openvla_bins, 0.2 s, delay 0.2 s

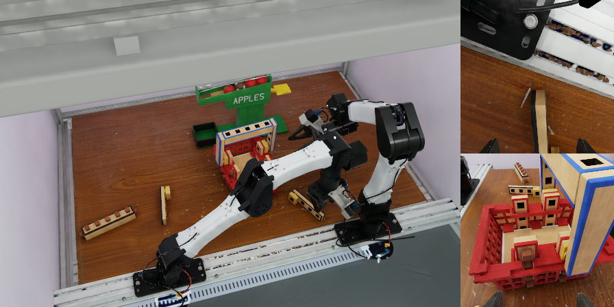R 205 -28 1394, -92 36 13, -19 -73 66, 60. L 284 152 1332, 3 70 71, -79 45 -41, 57. Camera 1164, 1 -67 -74

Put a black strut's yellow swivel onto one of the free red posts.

128 128 128 128 128 128 170 128 128 128 129 129 128 158
